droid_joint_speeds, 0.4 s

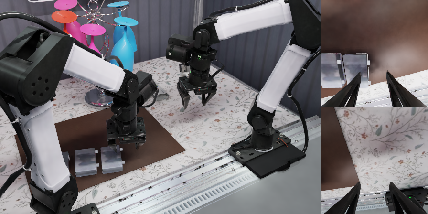R joints 39 73 51 -62 8 49, 183 -184 99, 15 -3 -99, -18 -98 0, 60. L joints -64 89 50 -41 -11 -44, 157 65 45, 26 -7 -96, -32 -95 -1, 53. Camera -498 322 621, 74 -42 -54, -49 -87 0

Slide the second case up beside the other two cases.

[0.00, 0.00, 0.00, 0.00, 0.00, 0.00, 0.35, 0.00, 0.00, -0.01, 0.02, 0.00, 0.00, 0.53]
